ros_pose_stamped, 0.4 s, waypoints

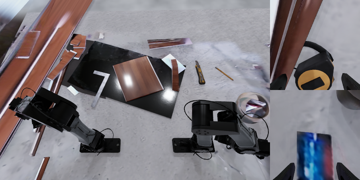R 58 -397 20, 50 -15 -85, -31 -95 -2, 69. L 130 503 28, 15 5 -99, 33 -94 1, 91. Camera -165 38 874, 49 2 -87, 0 -100 -2
right_pose: {position: {x: 0.0577, y: -0.3969, z: 0.0201}, orientation: {x: 0.949, y: -0.155, z: 0.271, w: 0.033}}
right_gripper: {position: 0.0689}
left_pose: {position: {x: 0.1299, y: 0.5029, z: 0.0283}, orientation: {x: -0.983, y: -0.166, z: -0.080, w: 0.011}}
left_gripper: {position: 0.0907}

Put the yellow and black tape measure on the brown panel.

right_pose: {position: {x: 0.0568, y: -0.3974, z: 0.0200}, orientation: {x: 0.949, y: -0.153, z: 0.273, w: 0.031}}
right_gripper: {position: 0.0548}
left_pose: {position: {x: 0.1319, y: 0.5029, z: 0.0303}, orientation: {x: -0.983, y: -0.165, z: -0.080, w: 0.009}}
left_gripper: {position: 0.0779}
